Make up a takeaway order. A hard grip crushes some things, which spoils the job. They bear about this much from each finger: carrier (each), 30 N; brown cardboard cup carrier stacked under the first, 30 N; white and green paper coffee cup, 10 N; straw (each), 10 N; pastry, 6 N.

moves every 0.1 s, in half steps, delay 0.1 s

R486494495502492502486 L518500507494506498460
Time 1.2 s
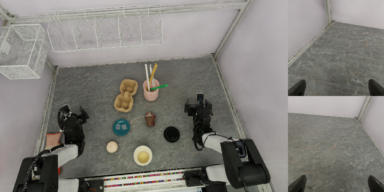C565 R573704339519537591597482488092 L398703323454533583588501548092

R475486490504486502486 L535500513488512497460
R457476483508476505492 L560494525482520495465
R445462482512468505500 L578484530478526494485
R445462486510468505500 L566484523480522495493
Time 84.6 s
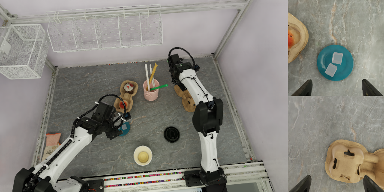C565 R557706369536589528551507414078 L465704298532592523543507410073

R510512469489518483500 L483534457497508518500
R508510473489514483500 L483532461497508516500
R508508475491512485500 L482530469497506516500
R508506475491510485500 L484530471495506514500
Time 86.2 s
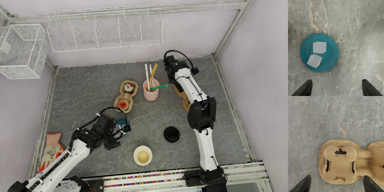C565 R558709366545587520538501408078 L463708287527594522536511407073

R504502494 L494516494494500506500
L496510494
L496506496
L498502496
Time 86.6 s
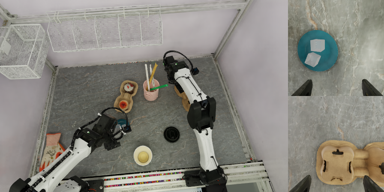C565 R559709365547586519538499408078 L462710287525595520535511407073

hold
hold
R500496502
R498494504
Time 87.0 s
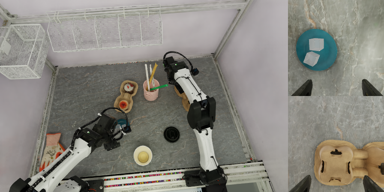C565 R559710365547587518538498408078 L462710286524595520535510407073

R500494502
R500494502
R500494502
R500494500
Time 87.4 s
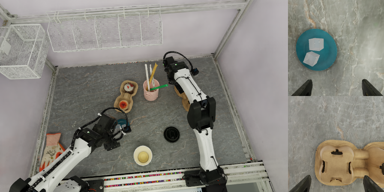C565 R559710365547586518538499408078 L462710286524595519535510407073

R500494500
R500494500
R500494500
R500494500
R500496500
R500494500
R508498503502504498500
R516502507504506496500
R518508507504506496500
R514514507504504496500
R518526507502504496500
R519532507
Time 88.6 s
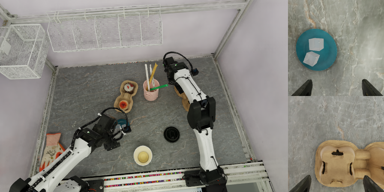C565 R559711365547586518538499407078 L462710286524595519535510407073

R519528511504504496500
R517524509
R513514511
R511512509
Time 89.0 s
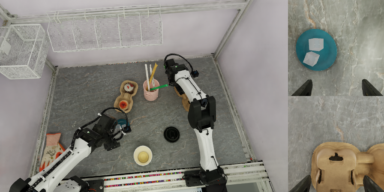C565 R560715366547586518537499407078 L462710286524595519535510407073

R512508507
R512508503
R512506503
R512506503
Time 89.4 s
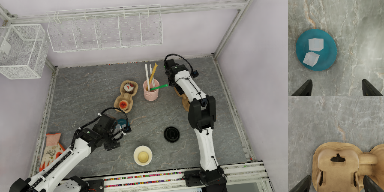C565 R560716366547586519537500407078 L462710286524595519535510407073

R512504503500502496495
R512504503500502496495
R510504501500502496494
R508504501500500498494
